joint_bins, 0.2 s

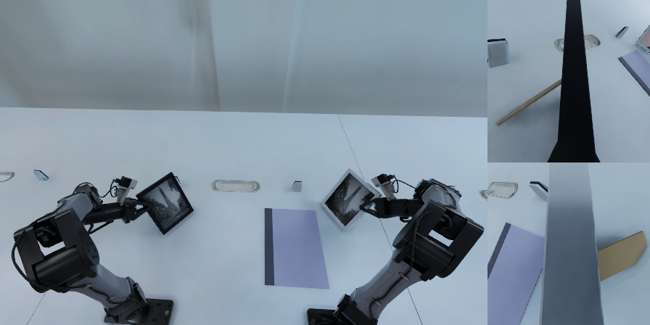R joints -41 112 87 -70 -46 -59, 344 -442 124, 42 60 -68, 38 -80 -47, 14. L joints 36 91 57 -53 62 59, 301 350 142, 53 -70 -48, -56 -71 43, 14. Camera -105 -30 828, 68 5 -73, 5 -100 -1

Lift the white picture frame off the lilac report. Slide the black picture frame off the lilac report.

128 130 126 132 129 129 0 128 129 124 134 128 127 0
